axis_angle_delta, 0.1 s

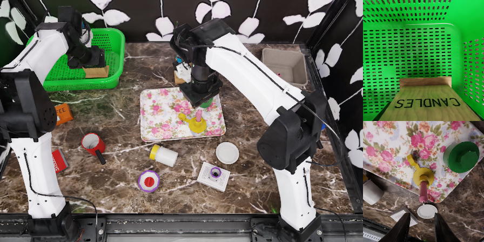R 347 -63 154, 0 -2 -100, 58 -81 2, 32. L 556 316 80, 39 0 -92, 5 -100 2, 76. Camera -3 -2 719, 45 -1 -89, 0 -100 1

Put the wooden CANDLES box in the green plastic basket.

right gripper: 3.2
left position: 0.0 0.6 -2.0; rotation: 0.45 0.59 0.67 1.1; gripper: 6.4
